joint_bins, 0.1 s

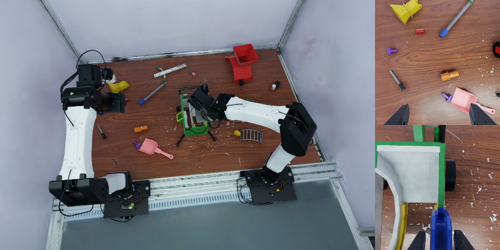R joints 51 93 68 -45 21 43, 274 -60 115, 49 2 -87, 6 -100 0, 28. L joints -1 70 82 -74 3 6, 268 291 260, 47 -7 -88, -14 -99 0, 62. Camera -199 45 936, 46 -2 -89, -9 -100 -2

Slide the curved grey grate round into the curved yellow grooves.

128 128 128 128 128 128 83 128 128 128 128 128 128 179
